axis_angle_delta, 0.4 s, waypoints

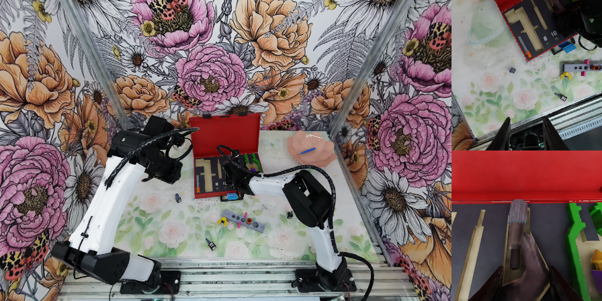R 443 -1 52, 76 7 -65, 10 -100 0, 51. L 253 216 305, 31 -13 -94, -41 -91 0, 34. Camera -137 54 881, 65 -1 -76, -1 -100 1

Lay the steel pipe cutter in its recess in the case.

right position: -0.1 0.0 -0.2; rotation: 0.08 0.83 0.55 0.3; gripper: 0.9
left position: 0.0 0.0 0.0; rotation: 0.27 0.96 0.09 0.1; gripper: 3.4
